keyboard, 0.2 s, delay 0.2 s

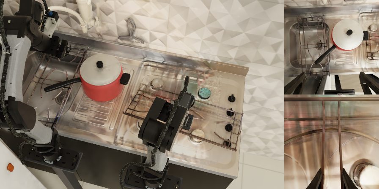R 171 1063 600, 22 87 43, 92 -4 -39, 32. L -315 741 709, 13 87 47, 96 0 -28, 93. Camera 1112, 0 82 57, 100 0 0

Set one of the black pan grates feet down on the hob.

R> f1 x32
